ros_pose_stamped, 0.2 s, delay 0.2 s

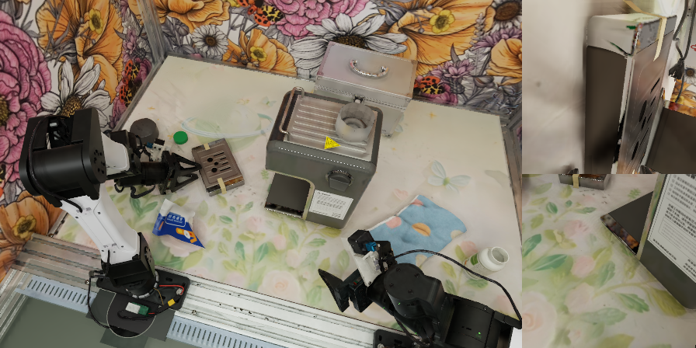R 116 -98 128, 53 66 -53, 78 -62 0, 96. L 295 294 25, 53 -72 -44, 33 -31 89, 36. Camera -130 11 771, 52 12 -84, 25 -97 1
right_pose: {position: {x: 0.1162, y: -0.0983, z: 0.1279}, orientation: {x: -0.788, y: -0.380, z: -0.437, w: 0.210}}
right_gripper: {position: 0.0963}
left_pose: {position: {x: 0.2954, y: 0.2943, z: 0.0249}, orientation: {x: 0.796, y: 0.297, z: 0.144, w: 0.507}}
left_gripper: {position: 0.0356}

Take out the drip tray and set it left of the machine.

right_pose: {position: {x: 0.1161, y: -0.0984, z: 0.1278}, orientation: {x: -0.788, y: -0.381, z: -0.436, w: 0.210}}
right_gripper: {position: 0.0964}
left_pose: {position: {x: 0.2775, y: 0.3275, z: 0.0702}, orientation: {x: 0.815, y: 0.286, z: 0.156, w: 0.480}}
left_gripper: {position: 0.0751}
